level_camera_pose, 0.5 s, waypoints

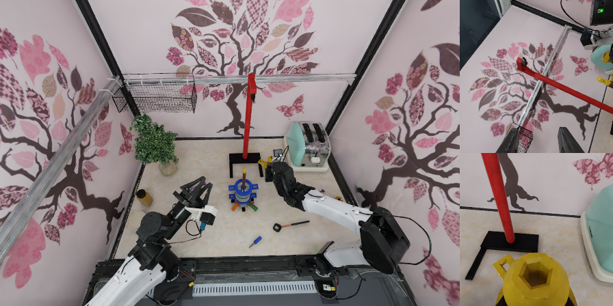R 187 687 510, -6 38 92, 100 -3 7, 28. L -86 526 314, 62 -26 74, 42 91 -3, 35. Camera 894, -1 76 65, 100 1 0
R547672378494538592600497507028 L479631328562474574542591497035

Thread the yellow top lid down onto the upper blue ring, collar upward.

R523638365442529577580502560000 L479631328562474574542591497036
